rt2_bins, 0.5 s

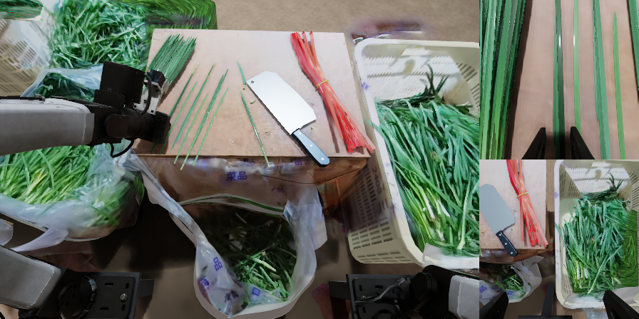R 267 -355 305, 45 1 -89, 1 -100 -1, 95. L 376 203 15, 49 -16 -85, -31 -95 0, 26. Camera 40 11 561, 41 0 -91, 1 -100 0

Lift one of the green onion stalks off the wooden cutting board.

0 133 136 123 128 128 125 114 128 128 129 127 128 128 230
